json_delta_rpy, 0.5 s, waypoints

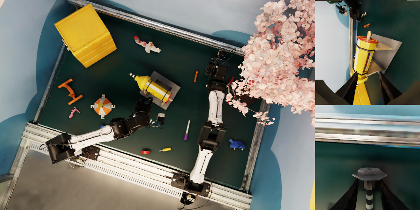R 658 -249 32, 71 5 -71, 7 -100 0, 45. L 331 19 152, 80 -24 -55, -58 -9 -81, 50. Camera 173 -67 1404, 12 4 -99, 30 -95 0

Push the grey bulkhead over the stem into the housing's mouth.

{"right": {"position": {"x": 0.8, "y": 0.8, "z": 0.5}, "rotation": {"roll": -0.1, "pitch": -0.2, "yaw": 0.2}, "grip": 0.01}, "left": {"rotation": {"roll": 0.1, "pitch": 0.0, "yaw": 0.0}}}
